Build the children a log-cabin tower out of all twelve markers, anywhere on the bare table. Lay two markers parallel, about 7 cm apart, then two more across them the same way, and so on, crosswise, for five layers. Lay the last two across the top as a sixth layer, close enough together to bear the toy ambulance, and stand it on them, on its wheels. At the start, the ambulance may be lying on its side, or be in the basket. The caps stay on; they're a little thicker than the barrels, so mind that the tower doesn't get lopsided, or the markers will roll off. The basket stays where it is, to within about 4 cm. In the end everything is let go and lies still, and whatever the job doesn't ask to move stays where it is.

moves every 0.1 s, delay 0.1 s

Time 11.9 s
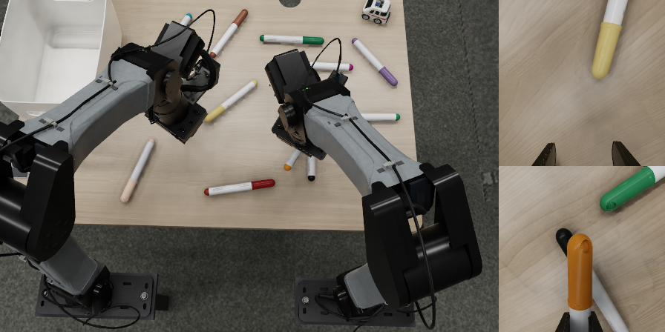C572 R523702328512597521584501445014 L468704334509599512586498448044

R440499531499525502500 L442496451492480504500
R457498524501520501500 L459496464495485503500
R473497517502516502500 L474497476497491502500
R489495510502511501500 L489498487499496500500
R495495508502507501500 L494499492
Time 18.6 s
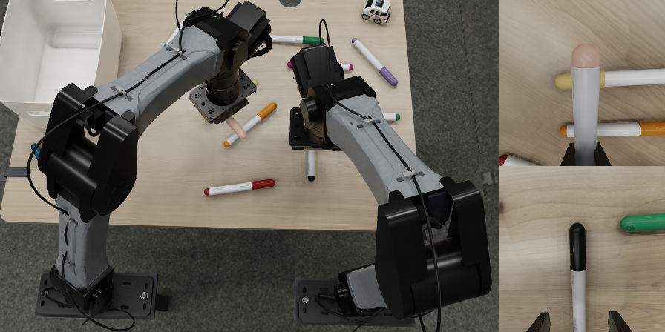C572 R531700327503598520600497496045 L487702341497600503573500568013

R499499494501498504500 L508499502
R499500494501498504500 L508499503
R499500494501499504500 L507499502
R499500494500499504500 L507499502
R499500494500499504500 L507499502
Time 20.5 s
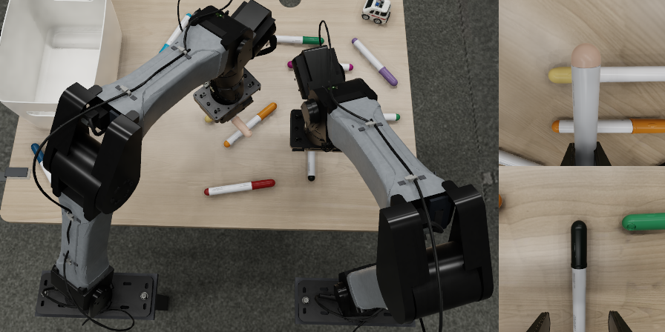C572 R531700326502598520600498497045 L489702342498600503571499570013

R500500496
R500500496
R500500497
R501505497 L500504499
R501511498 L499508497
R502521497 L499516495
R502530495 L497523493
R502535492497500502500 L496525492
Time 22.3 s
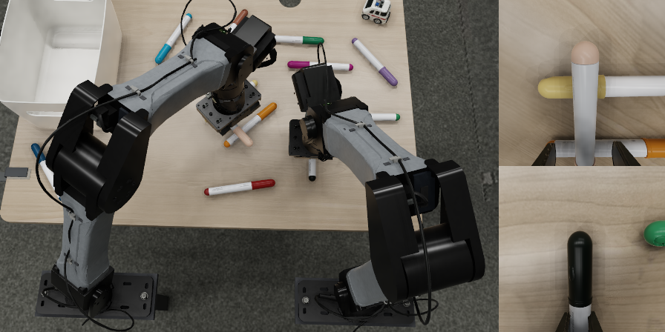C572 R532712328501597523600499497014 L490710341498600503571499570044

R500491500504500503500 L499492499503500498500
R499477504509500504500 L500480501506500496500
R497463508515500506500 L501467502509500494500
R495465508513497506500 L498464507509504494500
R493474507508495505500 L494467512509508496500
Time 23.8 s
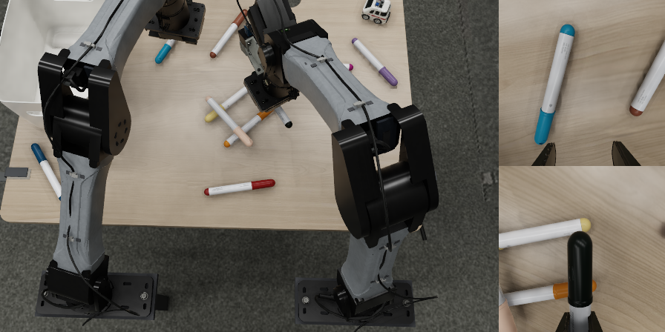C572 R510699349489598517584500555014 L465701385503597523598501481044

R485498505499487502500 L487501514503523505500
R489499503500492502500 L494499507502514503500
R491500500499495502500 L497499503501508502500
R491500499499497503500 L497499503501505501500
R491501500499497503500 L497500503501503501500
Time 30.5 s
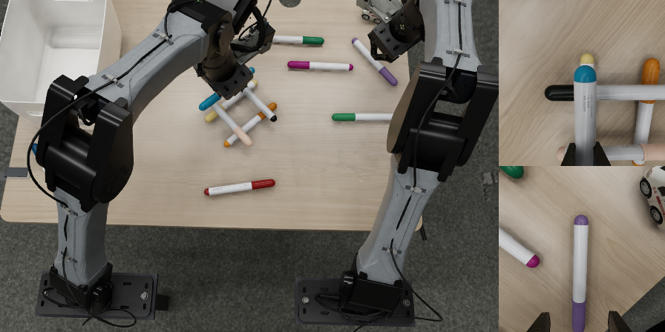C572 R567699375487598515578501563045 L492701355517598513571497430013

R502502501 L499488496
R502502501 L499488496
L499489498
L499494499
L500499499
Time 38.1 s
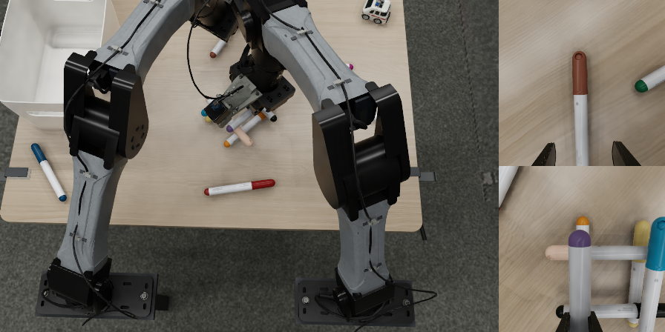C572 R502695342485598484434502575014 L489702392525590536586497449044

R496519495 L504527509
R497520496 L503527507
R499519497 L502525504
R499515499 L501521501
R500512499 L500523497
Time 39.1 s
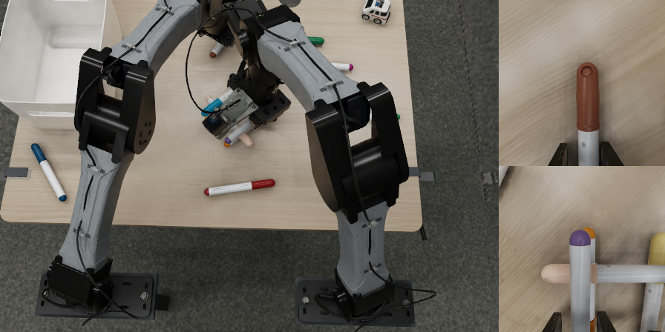C572 R501702340485598485434502575036 L490714396525589538587497451020

R500507500 L499512494497500501500
R499500501502500501500 L499513494497500501500
R499492502504500502500 L499513493497500501500
R499478503507500503500 L500504495498500500505
R498465506510500505500 L500495496500500500500
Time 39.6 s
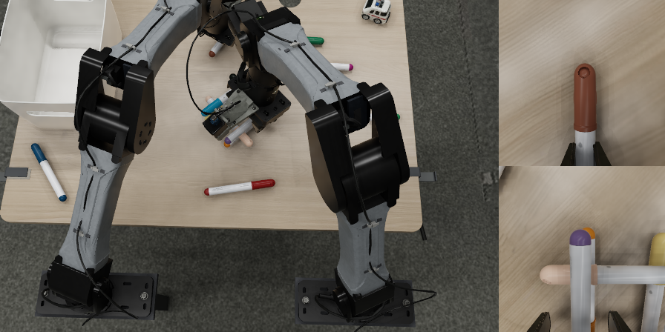C572 R501702340484598486434500575045 L490714396525589539587497451013

R504467506510502504500 L501480498503500499500
R511475505508504502500 L502465500505501497500
R536488505504512498500 L502457497506504497500
R558496507501520495500 L503449495506507497500
R579499511500528492500 L504444480505522497500
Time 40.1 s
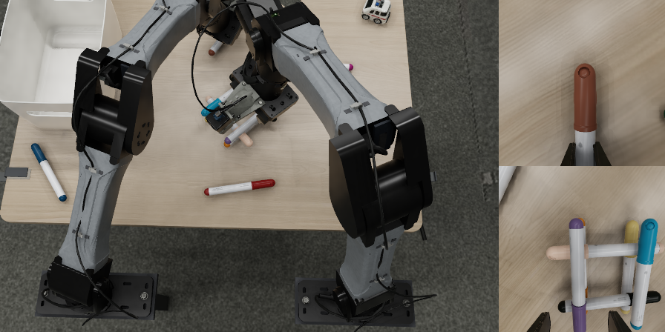C572 R505691341481598497438490578045 L490710396525588540587497451013

R586500511499531490500 L505445466503536498500
R587505508498531490500 L506455453502549498500
R587510507498531490500 L508464447502557498500
R584517504496530490500 L510475443502563498500
R581522504495528491500 L512482442503565497500
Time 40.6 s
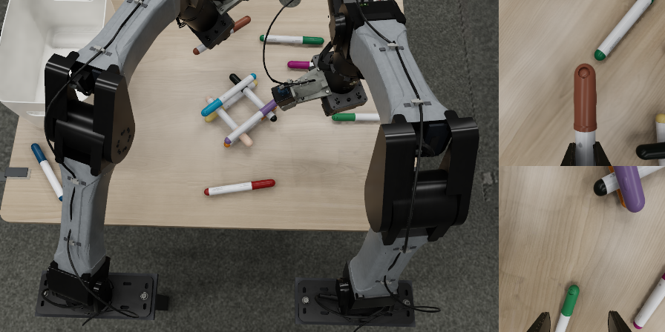C572 R539693345491600501474497597045 L489698380539590521558494419013

R560523503496521493500 L512483443504566495500
R541523501495514495500 L511481443505566494500
R521516500496507497500 L511479445507566493500
R511512499496504499500 L512478448509566492500
R508511500497503499500 L514478450509564491500
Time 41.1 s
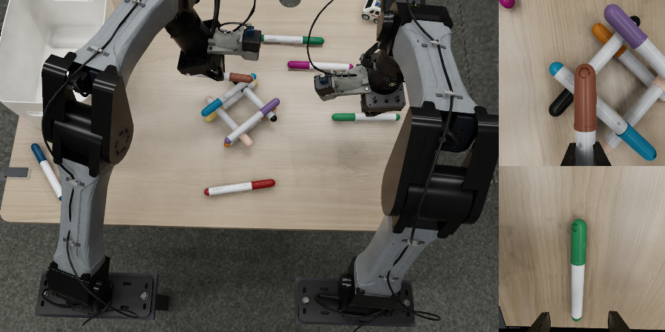C572 R557697346499600501496499600045 L488698356540590482488486402013

R508510500497503500500 L514479452508561491500
R508510500497502500500 L510480466508547492500
R507510500497502500500 L507483477508533493500
R507510500497502500500 L504484487506520494500
R507510500497502500500 L503485489504512496500
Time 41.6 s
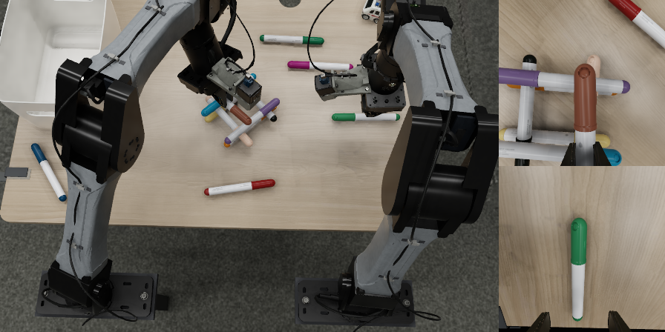C572 R557697346499600501496499600045 L490696341529589465435491425013

R507510500497502500500 L504486491502508496500
R507510500497502500500 L504487491501506497500
R506507501 L505486491501505497500
R504502502 L505486491501504497500
R502499503 L505487492501504497500
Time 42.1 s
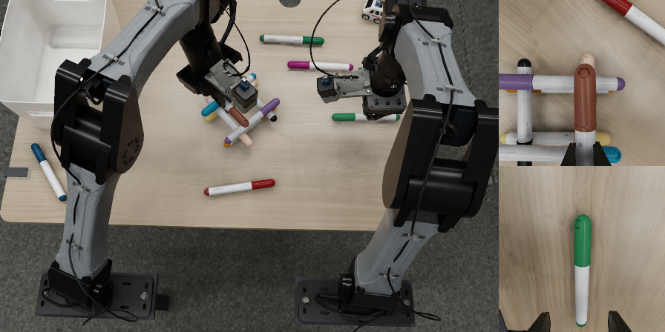C572 R559700346499600497498503600045 L489696341528589465431493428013

R502498503 L505487492501504497500
R502498503 L505487492501504497500
R501498503 L505487492501504497500
R501498503 L505487492501504497500
R501498503 L505488493501503497500
R501498503 L504491494501502498500
R501498503 L503496496
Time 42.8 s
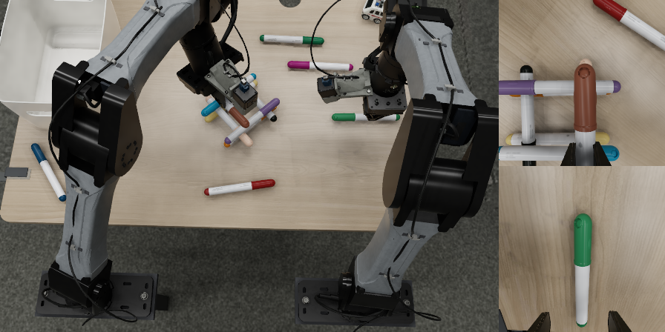C572 R559700346499600497498503600045 L490694340528590466429495430013

R501498503 L502499496
R501499502 L502500497
L502500497
L502500497
L502500497
L501500497
L501500498
L501500498
L501500498
L501500498
L501500498
R499505500 L502504495
R498511499 L502508492
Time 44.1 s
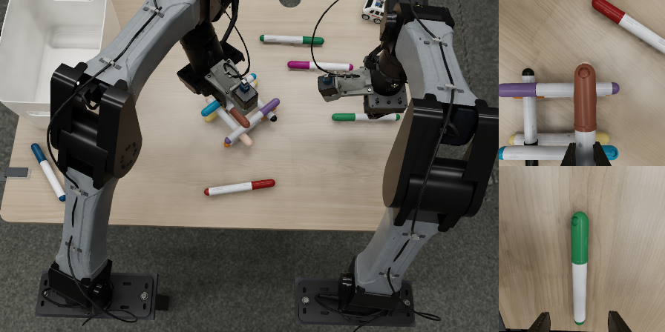C572 R559699347499600498498502600045 L490693339528590465428495431013

R497522497 L503513492
R496531491498501500500 L504516493
R495536486495501501500 L504516495
R495535485494501501500 L503515496
R495527487495500501500 L503511498
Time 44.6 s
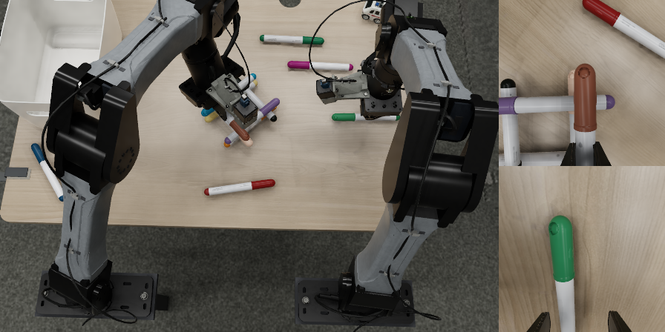C572 R560707349500600502499498600045 L490699335527589464427494432013

R495521487496500500500 L502507499
R495514488497500500464 L503503500
R495510489497500500464 L503501501
R495509489496499501484 L503499502501498498532
R495508489496499501500 L503499502500498498532
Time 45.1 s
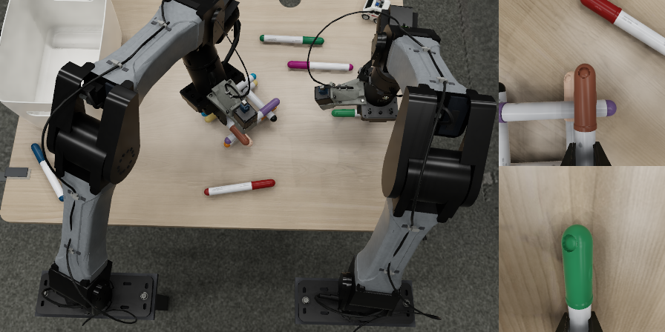C572 R560711348500600501500499600014 L490702335527589463427494432020

R495508490497499501500 L503499501500498499517
R495508490497499501500 L502499502
R495500492499499500505 L503493504503498498500
R495491495502499500500 L504486505505498497500
R496477499507499499500 L504474505508498495500
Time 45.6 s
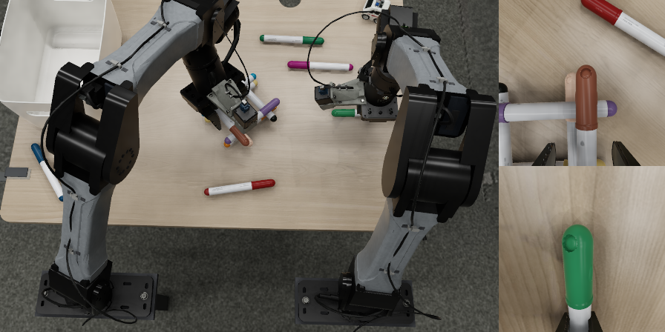C572 R560711348500600501500499600014 L490701335527589464427495432044

R497463502511499499500 L504466505510498494500
R491456503512501498500 L504470500509494496500
R485458502509504499500 L504479495507490498500
R463462500503514500500 L505492477502475503500
R442460504499522501500 L505501463499461507500
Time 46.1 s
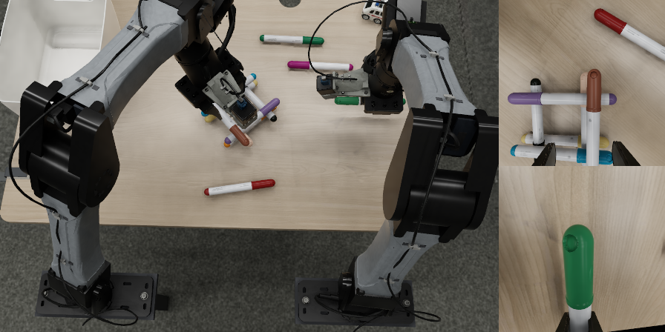C572 R558701349502599510504490599014 L492689334534591478430509429044

R425464510500531501500 L505511451496448511500
R421477512500539502500 L504518448494439513500
R420495507496543503500 L501530450492435513500
R421503503494546503500 L498538454491434513500
R424502504496545504500 L495532470492446510500
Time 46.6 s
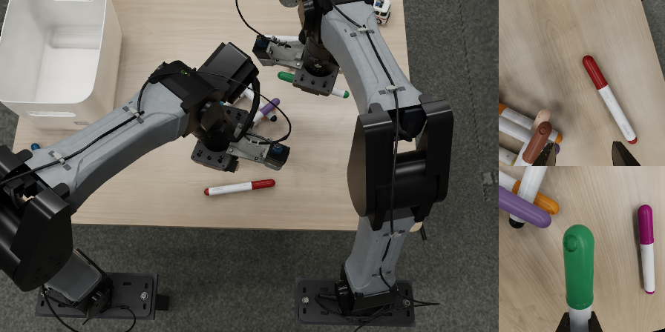C572 R528690352502600504537495593014 L497695312532595494476502403044

R426499505498544504500 L495522485495458508500
R446498502498534504500 L497511499499472504500
R462499499498525504500 L498505504501482502500
R479499496498515504500 L498503505501490502500
R487499496499509503500 L499503506502493501500
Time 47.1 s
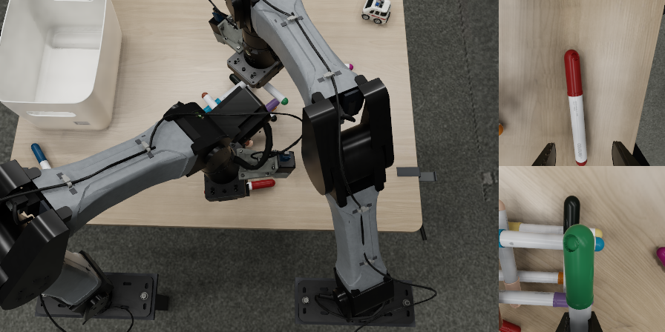C572 R507691353501600501571498570014 L497701305525597499515495401044

R489499495499504502500 L499503505502495501500
R490499494 L500503505502496501500
R490500494 L499503505502497501500
R490500494498499502500 L500503505502497501500
R490500493498498502500 L500503504501497501500
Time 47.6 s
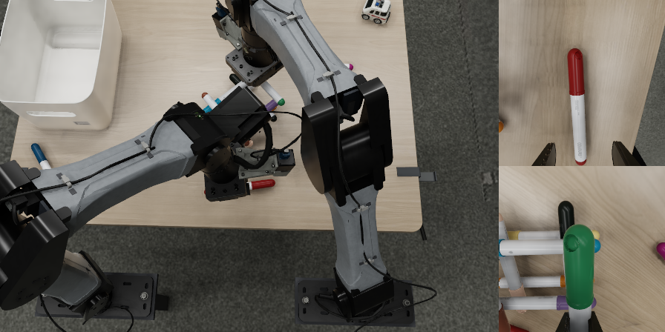C572 R506691353501600501576499565014 L496701306525597500517495402044

R490500494498498502500 L500503504501497501500
R490500494498498502500 L500503504502497501500
R490500494498498502500 L500503505502497501500
R490500494498498502500 L500503505501497501500
R490500494498498502500 L500503505501497501500
R491500495 L500503505502497501500
R492500496 L500503505502497501500
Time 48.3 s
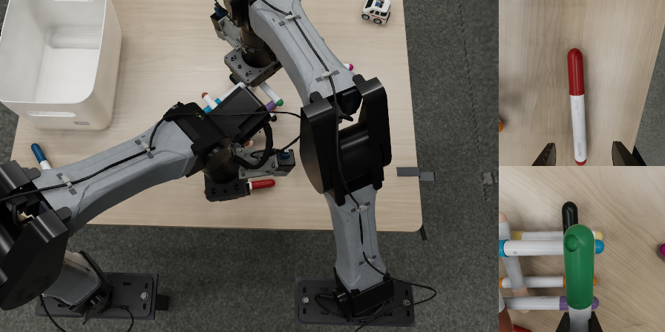C572 R505691353501600500576499565014 L497701306525597500517495402044

R493500496 L500503505501497501500
R493500496 L500503505501497501500
R493500496 L500503505501497501500
R493500496 L500503505501497501500
R493500496 L500503505501497501500
R493500495 L500502504
R493500495 L500502504
R494500496 L500502503
R496500497 L500502503
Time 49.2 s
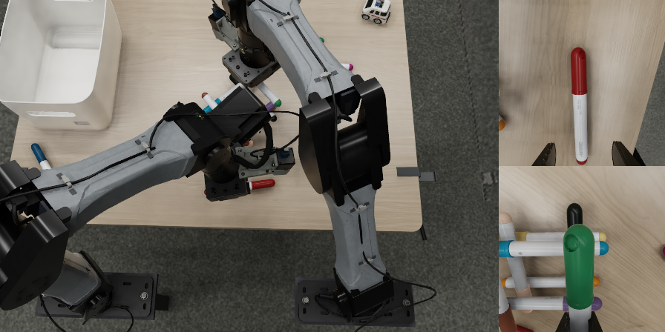C572 R504691353500600500575500566014 L496702306524597501519496402044

R497500497 L501502502
R497500497 L501502502
R496504495 L502508502
R495508492 L504514502
R495515488 L503525500
R496520485 L500536496498500503500
R497518487 L498538494498500504500
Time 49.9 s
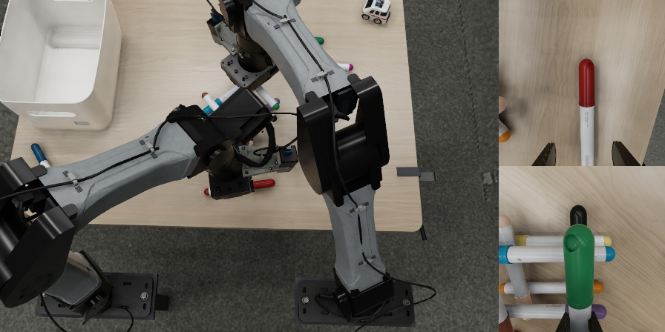C572 R504695352500600499575500566014 L499705308527596503520498402044

R498513488 L497536494498500503500
R498507491 L496528496498500503500
R498503492 L495522496498499503500
R498500493 L496515497498500503465
R498501492 L497511497498500502465
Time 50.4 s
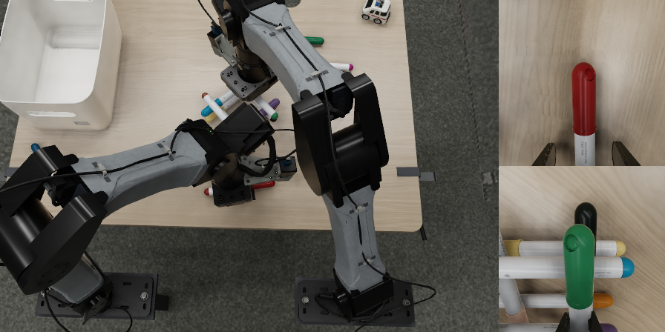C572 R503700351501600498575501566014 L499714307526596503520498402035

R498500492500500501532 L497509497499500502483
R498500492500500501532 L497509497
R499499492500499501517 L497509497
R498497493 L497509497
R498489494502499502500 L499500499501500500505
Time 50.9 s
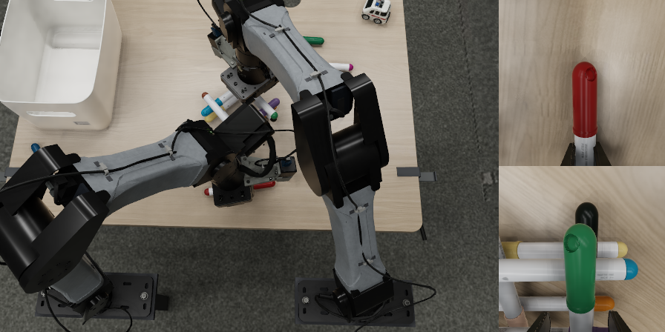C572 R503701350501600499576501566045 L499715307526597503520497402013

R497481496504499503500 L501492501503500497500
R497469497508499504500 L504478504506500494500
R496457498511499506500 L507464506509500490500
R501457500510496506500 L507458509508498491500
R507465502507493505500 L505459509506497494500
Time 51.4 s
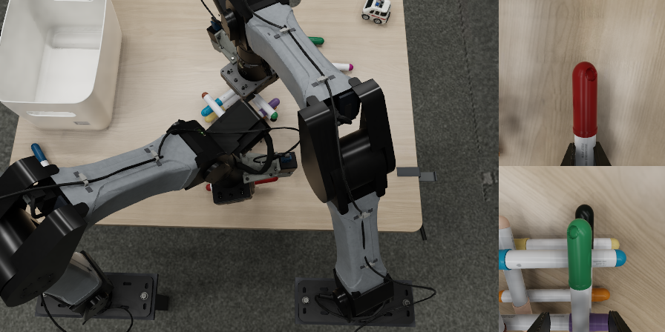C572 R503695351498600504575499566045 L500707309533594509520502402013

R527480513502481502500 L505456520501490499500
R545486526499470500500 L508446534500484500500
R562497540499460499500 L511456546500478500500
R567515544497452497500 L507478550498474502500
R563530538495448496500 L502498547494473505500
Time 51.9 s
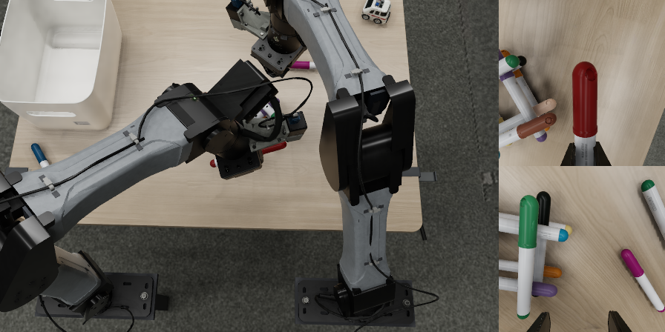C572 R518688362495600505557498582045 L503689318532593515534503406013

R558534536496448496500 L501503547493473506500
R542525525498458497500 L502501546494473504500
R528515516500468497500 L503499545495474503500
R515504507500480498500 L501500534497480502500
R508499503500488498500 L500501524498486501500
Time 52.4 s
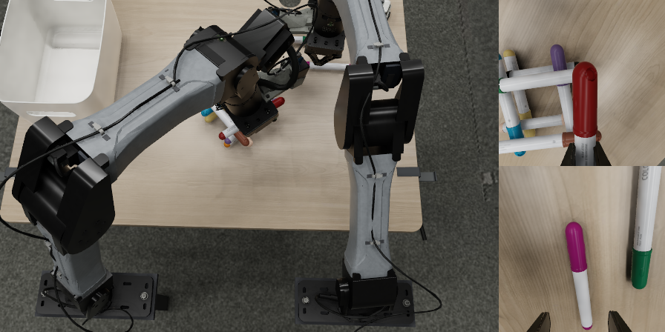C572 R536699375498600499513502599045 L504689335521597514562498422013

R506500501500493499500 L498501513499491501500
R506502499500496499500 L499501509499495501500
R506503499 L498502507500497501500
R506503497 L498502507
R506503497 L498503507
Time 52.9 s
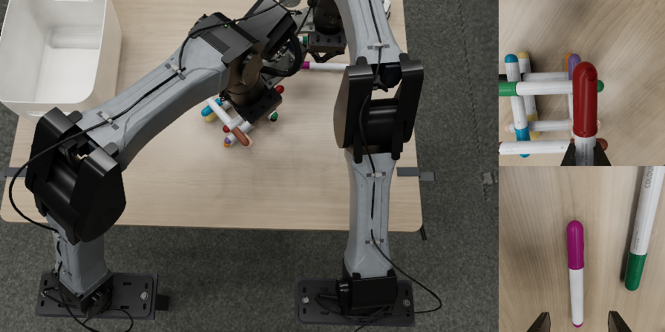C572 R536699376498600499505501600045 L504689338520597514568497427013

R506503497 L498503507
R506503497 L498503507
R506503497 L498503507
R506503497 L498503507
R505501498 L498502505
R503499499 L498501503
R502499499
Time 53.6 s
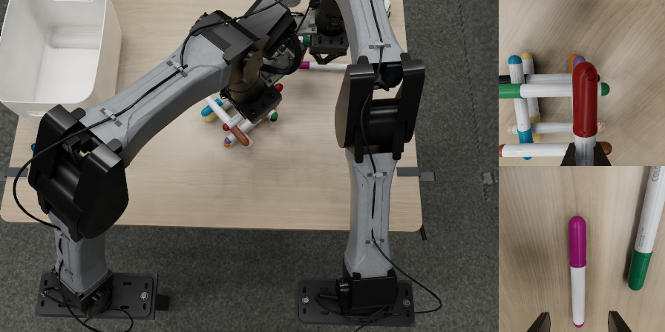C572 R537699375499600498504502600045 L504690340519597515569497428013

hold
hold
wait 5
R500498500
R500498500
R500498500
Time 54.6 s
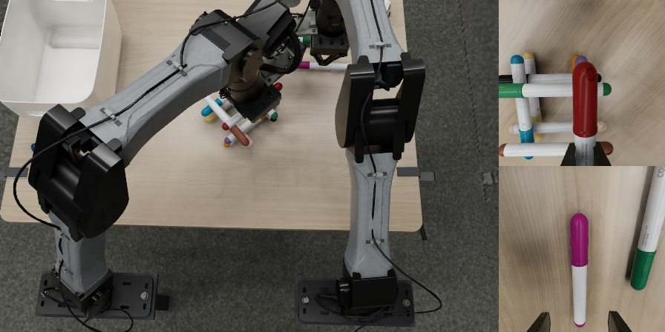C572 R537700375499600498504502600045 L504690340519597515569498428013

R499497501
R499497501
R499496501
R499502501 L499504500
R499508500 L498508501
R499516499 L497515500
R499518498 L496522499
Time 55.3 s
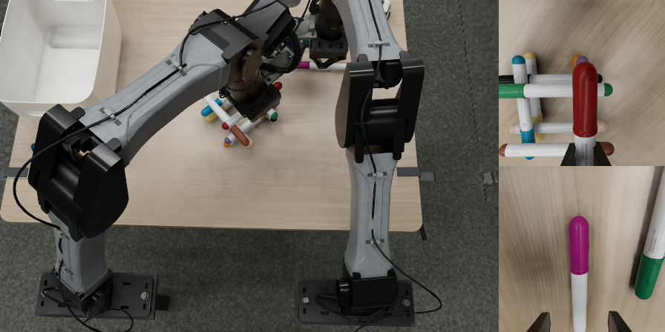C572 R537704375499600497504503600045 L504690341519597516570498428013

R499515499 L494526496
R499511499 L495525496
R499507501 L496520496
R499507501 L496518495
R499510500 L497514495
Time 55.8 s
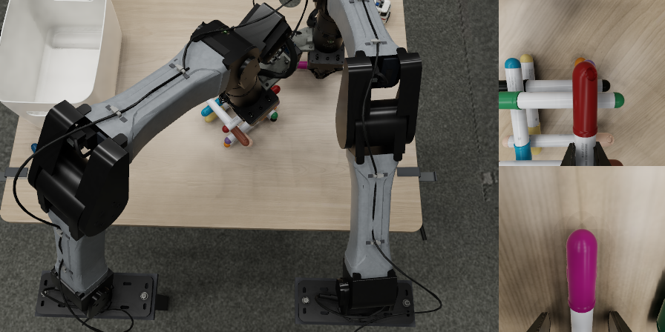C572 R537712374499600498504502600045 L503696341520597516570498429013

R499513499 L497511495
R499512498498500500464 L497510495498501501532
R499512498498500500464 L497509496498501501532
R499513499498500500483 L497509496498501501517
R499513497 L498509496
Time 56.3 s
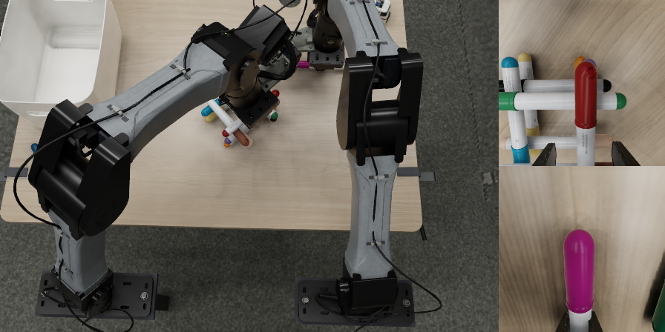C572 R537712375499600500504500600014 L503697341519597516570498429044

R499513497 L498501496500501499500
R499513497 L499493496502501498500
R499504500500500500505 L499481497505501496500
R498494502502500500500 L500468497507501494500
R498480505506500500500 L494463495508499493500
R498465508509500501500 L488463494507496493500
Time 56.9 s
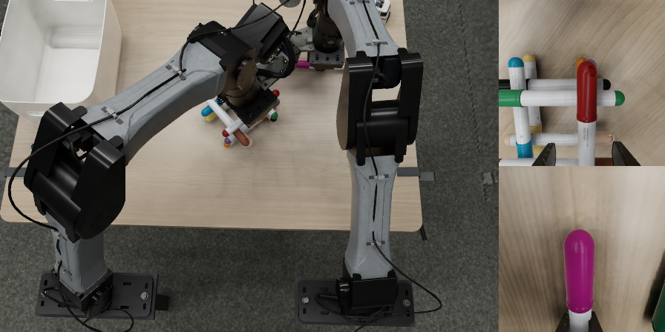C572 R537712375499600500504500600014 L503693342521596519570498429044

R493454506510498501500 L464472488502486495500
R489448504510496501500 L444479483498477496500
R469442493506487501500 L427487478496470497500
R453440484502479501500 L423490475496467496500
R432448481502470501500 L421495473496465495500
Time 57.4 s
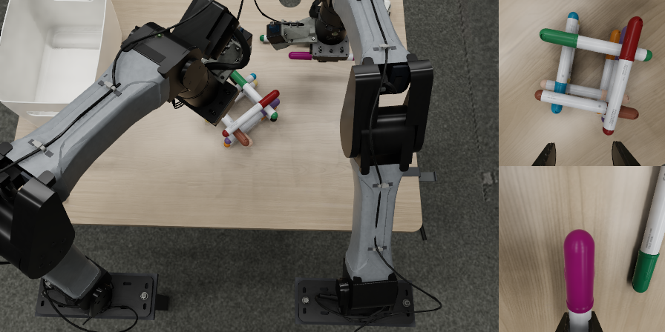C572 R535700373499600503499497600014 L484683338521595525586495448044

R422458480504466501500 L421498473496465495500
R421470475502465501500 L423500472496465494500
R424478472501465501500 L425502472496466493500
R430482474501466501500 L427502472496467492500
R434485474501468501500 L429503472496468492500
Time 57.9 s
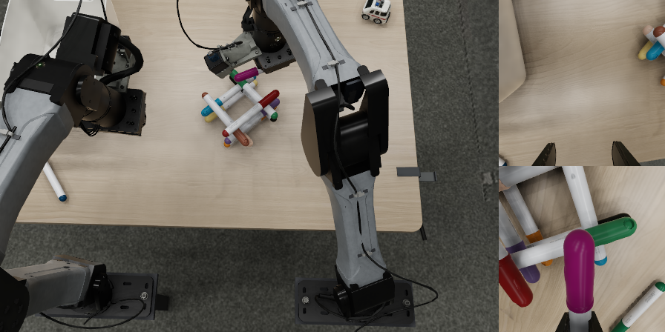C572 R506691361500600498457502590014 L447681330510595530599489499044

R451488483501476501500 L431504472498470492500
R466493490501484500500 L433506472499471491500
R482499497500492500500 L437519474500474491500
R490503500499496500500 L442532476500477492500
R494504500 L463547483501486493500
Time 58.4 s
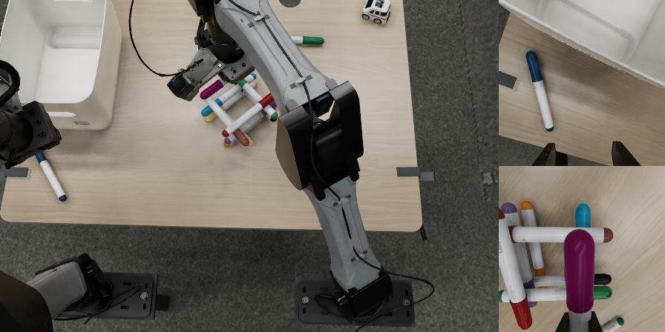C572 R491686354500600499436501576014 L411684320502595531585482550044

R494503501 L481556489501494494500
R494502501 L500547492499501495500
R493502501 L508532493499503496500
R493502501 L509516497501504497500
R494503501 L508509497501504498500
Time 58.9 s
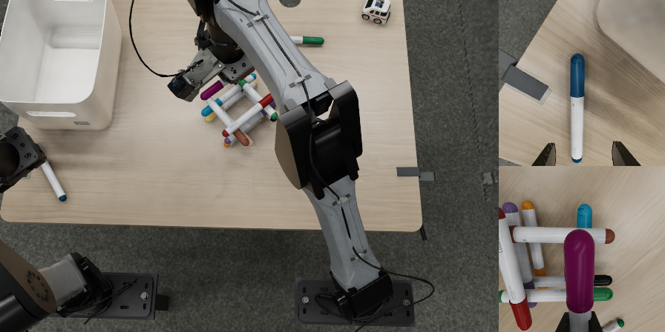C572 R491686354500600499435501576014 L402699316502595531577479560044

R494503501 L508507497501503498500
R494503500 L507507497501503498500
R494503500 L507507497501503498500
R494503500 L507506498501503498500
R494503500 L507506498501503498500
R494503500 L507506498501503498500
R494502500 L507506498501503498500
R495501500 L507506498501503498500
R495500500 L506504498501503499500
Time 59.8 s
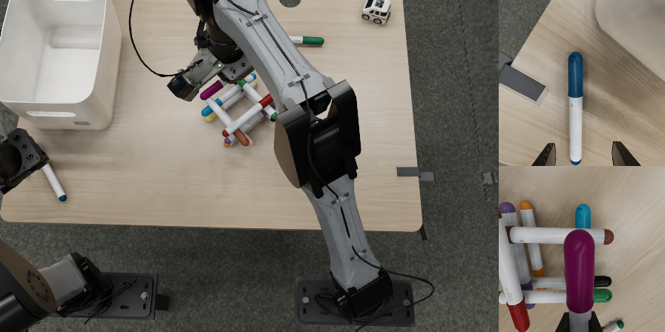C572 R491687355500600498435502576014 L403701316503595531577478560044

R495500499 L503502499
R495501499
R495501499
R495501499
R495501499
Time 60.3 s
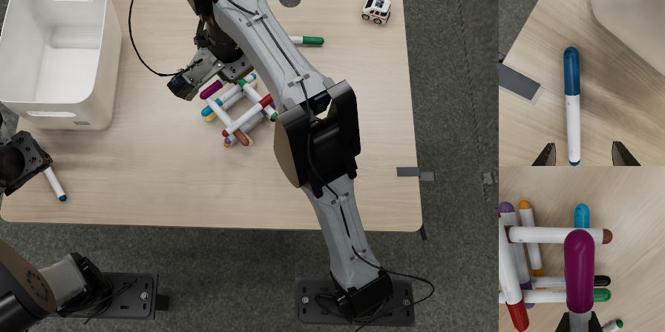C572 R491687355500600499435501576014 L404702316505595531578477558044

R495501499
R495500499
R495500499
R495501499
R495501499
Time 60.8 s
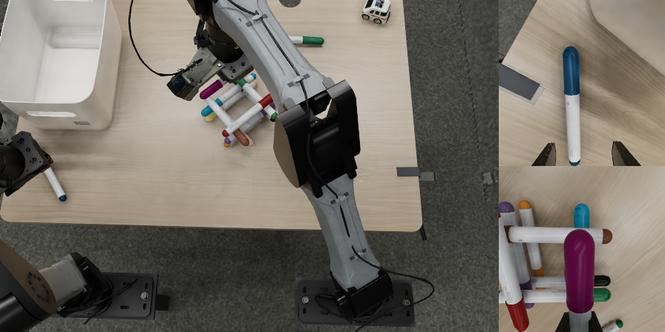C572 R491687355500600499435501576014 L404701316505595532578477558044

R495501498
R495501498
R495501498
R495501498
R494505497 L499506500
R493509495 L498511501
R495516492 L498521500
R497521491 L498529500
R498517491 L500533497496499498500
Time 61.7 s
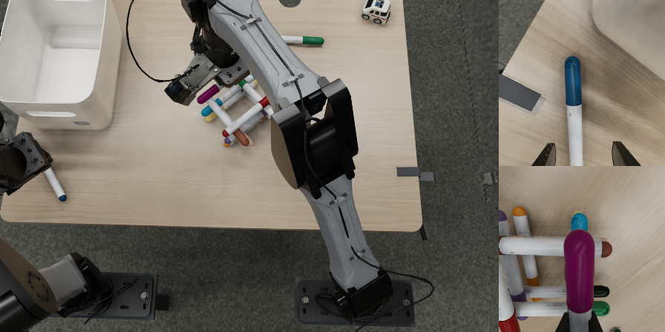C572 R489692354501600498434502575014 L402705317503594535579477557044

R498510493 L502531496496500497500
R499503494 L501524496497500498500
R499500495 L501518496497500498500
R499500495 L501512497497500498465
R499500495 L502510497497500498465
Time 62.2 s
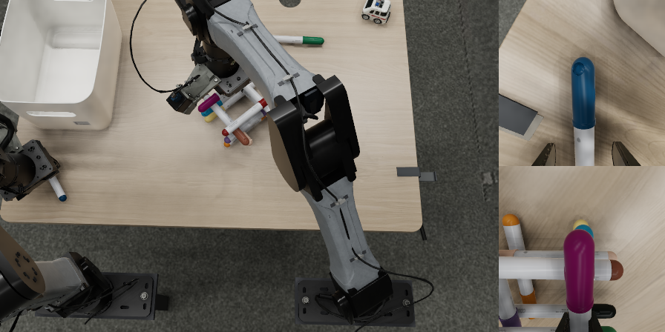C572 R489697353501600498433502575014 L402713317503594534579477557035

R499500495500501500532 L503509496497500498483
R499500495500501500532 L502507496
R499499495500501500517 L503507496497500498500
R500498496 L503507496497500498500
R500490497502501502500 L500499499501500501505
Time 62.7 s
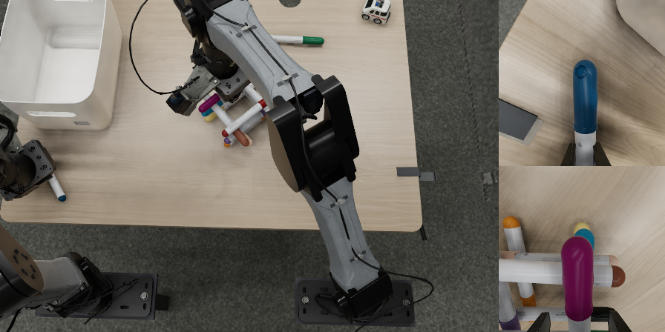C572 R489697353501600497433503574045 L402714317503594534579477557013

R499482498504501503500 L498490502504500503500
R499469499507501504500 L495476506509500507500
R498457500510501506500 L492463511514500510500
R502455503509503508500 L501459505511499509500
R507462506507505509500 L512461497507499506500
